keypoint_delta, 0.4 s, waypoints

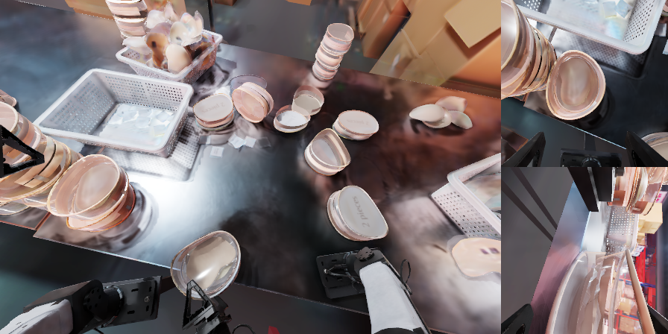R -89 506 -67, -52 28 80, -19 -96 21, 93. L -348 232 124, -11 90 41, 98 3 19, 74. Camera 530, 6 87 49, 100 -7 0

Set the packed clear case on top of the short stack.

R497496504497504498499496502 L484492500508497499516503509
